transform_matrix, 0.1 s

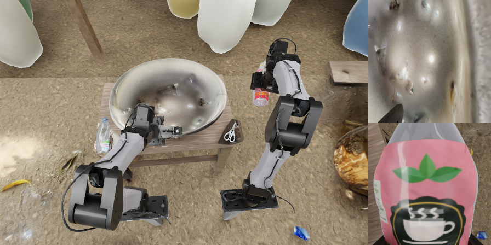R 418 -328 710, 36 -10 -93, -29 -96 -1, 65. L 296 113 631, 51 -30 -81, -84 2 -54, 70. Camera -135 32 1394, 52 -2 -86, -8 -100 -2
right matrix: 0.886 -0.293 0.358 0.418 -0.275 -0.956 -0.102 -0.328 0.372 -0.008 -0.928 0.710; gripper: 0.065
left matrix: -0.178 -0.842 0.509 0.296 -0.955 0.022 -0.297 0.113 0.239 -0.538 -0.808 0.631; gripper: 0.070

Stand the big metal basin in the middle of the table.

right matrix: 0.896 -0.273 0.350 0.425 -0.256 -0.962 -0.096 -0.290 0.363 -0.004 -0.932 0.710; gripper: 0.062
left matrix: -0.157 -0.886 0.436 0.266 -0.959 0.032 -0.280 0.126 0.234 -0.463 -0.855 0.639
